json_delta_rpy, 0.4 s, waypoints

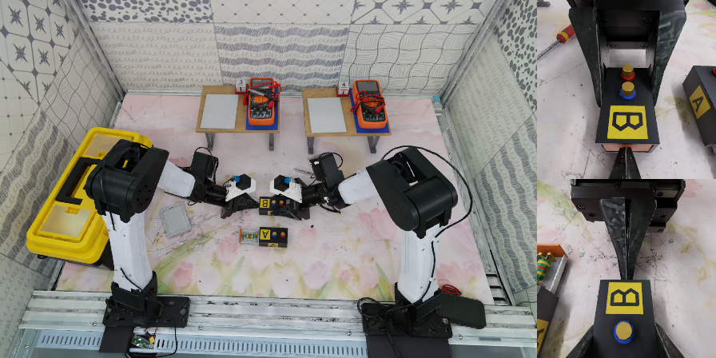R 294 1 23, -1 85 -52, 100 0 0, 44. L 297 64 16, -2 -90 -44, -100 1 2, 0. Camera -143 -3 863, 53 3 -85, 3 -100 -2

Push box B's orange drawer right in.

{"right": {"position": {"x": 4.7, "y": -4.2, "z": 53.4}, "rotation": {"roll": -0.5, "pitch": -0.3, "yaw": -0.2}, "grip": 0.00}, "left": {"position": {"x": -4.0, "y": 25.0, "z": 13.8}, "rotation": {"roll": -0.9, "pitch": -1.2, "yaw": -1.2}}}
